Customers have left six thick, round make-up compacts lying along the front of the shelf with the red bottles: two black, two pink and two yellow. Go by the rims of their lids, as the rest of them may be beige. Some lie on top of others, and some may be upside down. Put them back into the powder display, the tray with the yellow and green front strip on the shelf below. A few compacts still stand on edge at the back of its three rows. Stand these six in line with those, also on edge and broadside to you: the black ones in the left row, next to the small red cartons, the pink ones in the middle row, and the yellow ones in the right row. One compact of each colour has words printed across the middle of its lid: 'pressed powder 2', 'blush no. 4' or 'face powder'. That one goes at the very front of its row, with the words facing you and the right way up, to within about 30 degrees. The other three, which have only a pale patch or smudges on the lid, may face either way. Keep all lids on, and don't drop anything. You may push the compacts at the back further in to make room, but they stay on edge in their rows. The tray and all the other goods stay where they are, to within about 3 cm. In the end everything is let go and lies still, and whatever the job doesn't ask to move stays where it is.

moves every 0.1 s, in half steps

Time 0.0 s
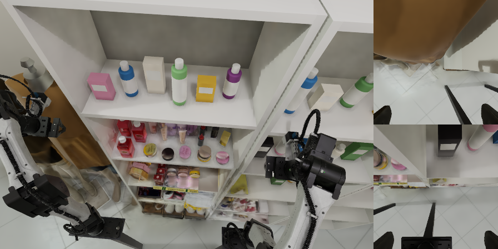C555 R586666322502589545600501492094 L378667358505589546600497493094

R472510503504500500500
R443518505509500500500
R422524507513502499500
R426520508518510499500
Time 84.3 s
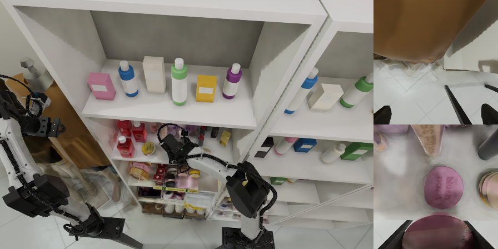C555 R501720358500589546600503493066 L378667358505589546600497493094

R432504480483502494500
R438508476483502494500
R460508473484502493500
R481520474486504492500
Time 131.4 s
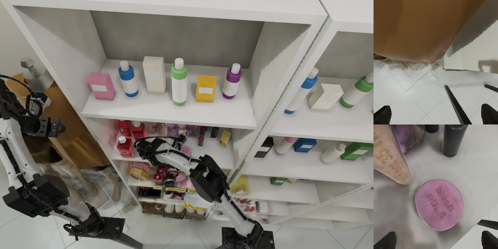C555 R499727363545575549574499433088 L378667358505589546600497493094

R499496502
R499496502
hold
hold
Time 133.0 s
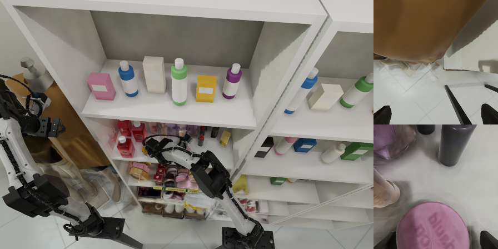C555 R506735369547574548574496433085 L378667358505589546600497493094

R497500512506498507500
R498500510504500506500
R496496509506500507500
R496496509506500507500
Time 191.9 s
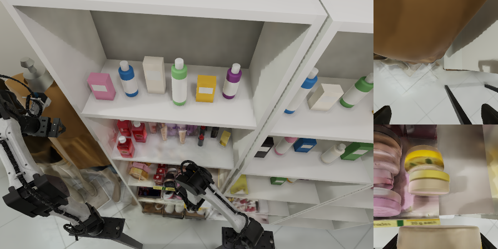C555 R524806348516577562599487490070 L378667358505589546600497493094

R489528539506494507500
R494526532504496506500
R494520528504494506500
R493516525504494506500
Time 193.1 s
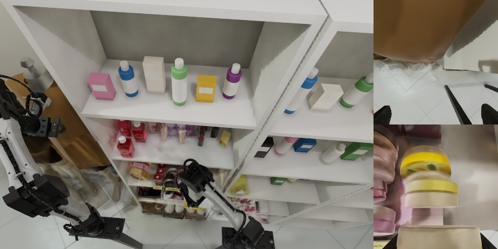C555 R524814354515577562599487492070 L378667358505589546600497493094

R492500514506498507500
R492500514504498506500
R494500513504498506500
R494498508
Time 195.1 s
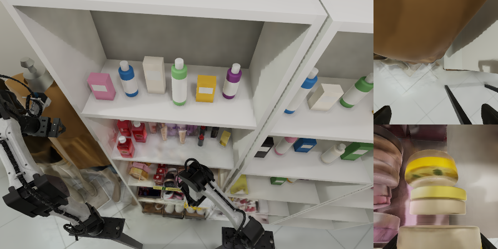C555 R523816357511577563599491493070 L378667358505589546600497493094

R507518499490502498500
R505520498488500497500
R505522498487500499500
R505520498488500497500
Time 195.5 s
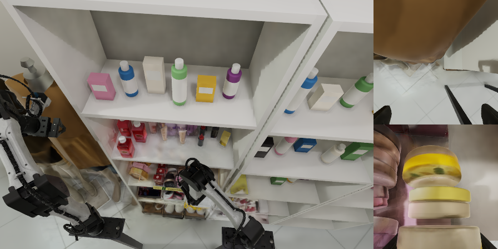C555 R523818357511579561599492493070 L378667358505589546600497493094

R506522496490500498500
R506522496491500496500
R506522496493500497500
R505518498493500497500
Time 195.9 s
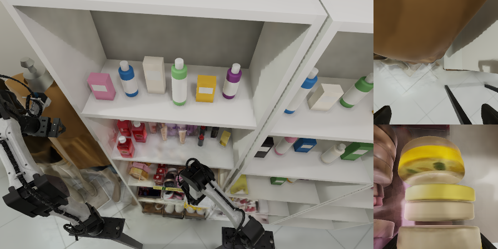C555 R523821357511580559599492493070 L378667358505589546600497493094

R505516498495500496500
R503512499495500496500
R503508499
R503504499
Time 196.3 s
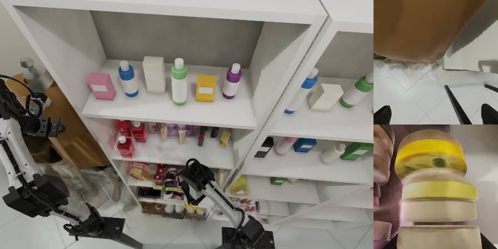C555 R523822357511580559599492493070 L378667358505589546600497493094

R503502499
R503502499
hold
hold
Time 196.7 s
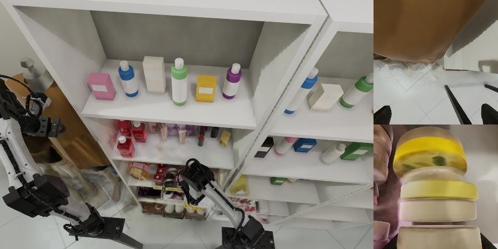C555 R523823357512581558599491493070 L378667358505589546600497493094

hold
hold
hold
R498498504
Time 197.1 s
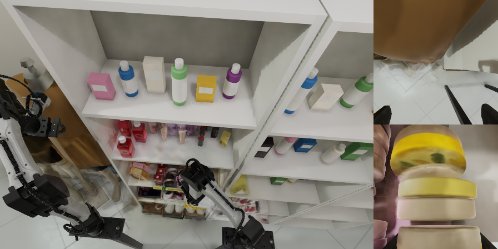C555 R524823356512581557599490493070 L378667358505589546600497493094

R498498504
R492490507503500503514
R485484513505500504509
R478470510505498504500
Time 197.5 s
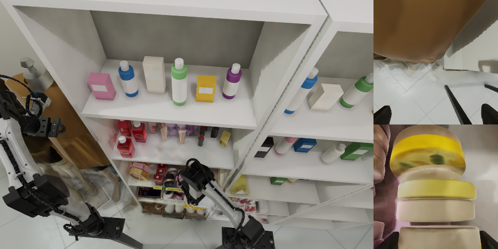C555 R524823357513581557599490493080 L378667358505589546600497493094

R472456509506498507500
R470440493506498507500
R469426486507500508500
R464408468507500508500
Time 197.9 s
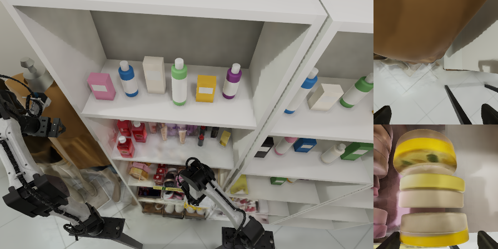C555 R524818354512582556599489494079 L378667358505589546600497493094

R465398456509500509500
R467420446519502506500
R471448443529504504500
R459462451541502507500
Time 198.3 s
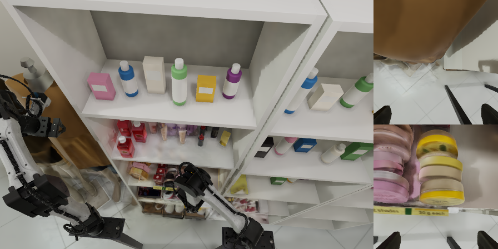C555 R519808344510579561599488498079 L378667358505589546600497493094

R449458457548500511500
R447454467549502513500
R456454476544504514500
R464454482540506514500
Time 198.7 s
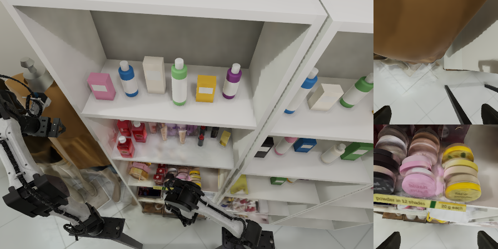C555 R509803337504567575600492502079 L378667358505589546600497493094

R479464493532508512500
R481470494527508512500
R481472494526506512500
R479474488524504511500
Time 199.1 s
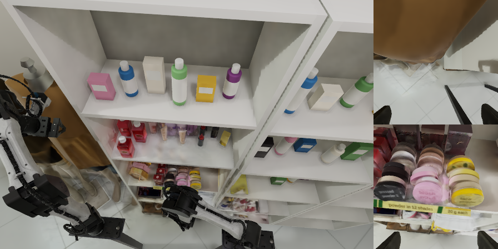C555 R506799337503559580600494501079 L378667358505589546600497493094

R482478487522502510500
R485482489520504509500
R489484491518504508500
R490482489517504510500
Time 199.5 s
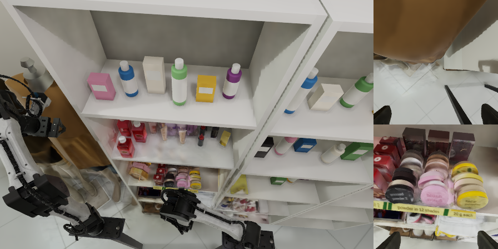C555 R503797335501554584600495502079 L378667358505589546600497493094

R491484487516502507500
R493486490514502508500
R496488494512502508500
R500492496510504507500
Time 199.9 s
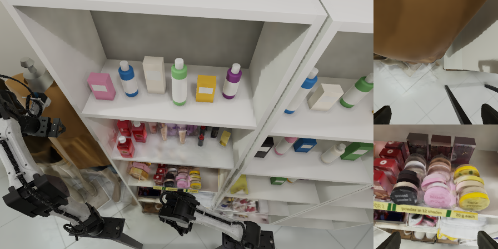C555 R501796334500551586600496502079 L378667358505589546600497493094

R500494496508504506500
R501494494508504506500
R503496493508502506500
R503496493506502505500
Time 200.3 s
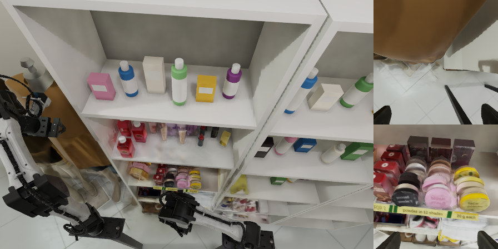C555 R501795334500549587600498501079 L378667358505589546600497493094

R503498497
R503496499
hold
hold
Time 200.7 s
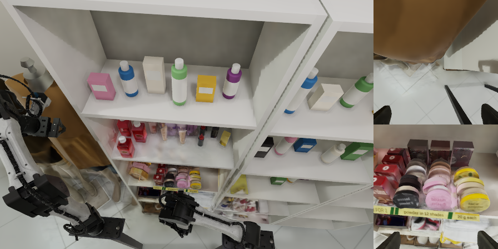C555 R501795334500547588600500500079 L378667358505589546600497493094

hold
hold
hold
hold
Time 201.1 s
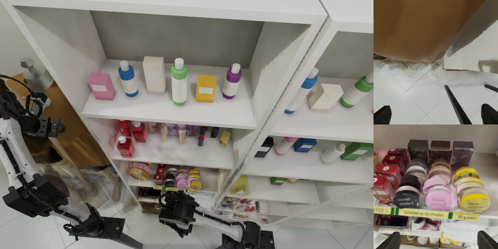C555 R501795334500547588600500500079 L378667358505589546600497493094

hold
hold
hold
hold
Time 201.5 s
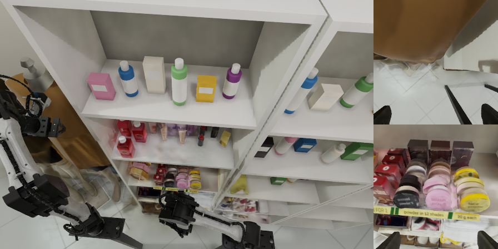C555 R501795334500547588600500500079 L378667358505589546600497493094

hold
hold
hold
hold
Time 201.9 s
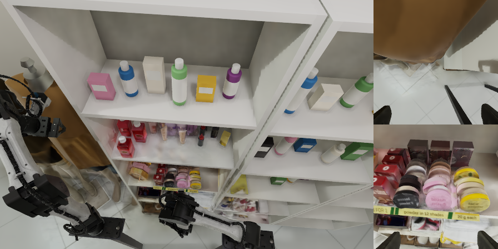C555 R501795334500547588600500500079 L378667358505589546600497493094

done
